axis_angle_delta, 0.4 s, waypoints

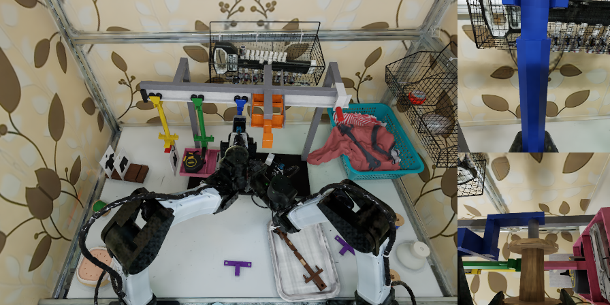R 408 31 186, 79 60 11, 3 14 -99, 44. L 456 29 282, 100 -6 2, -6 -100 -1, 14. Camera -115 49 881, 62 2 -78, 0 -100 -2

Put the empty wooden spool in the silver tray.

right position: -2.7 2.2 -0.4; rotation: -0.23 0.03 0.97 7.0; gripper: 0.0
left position: 1.1 1.1 0.7; rotation: -0.82 -0.30 0.48 2.7; gripper: 0.0
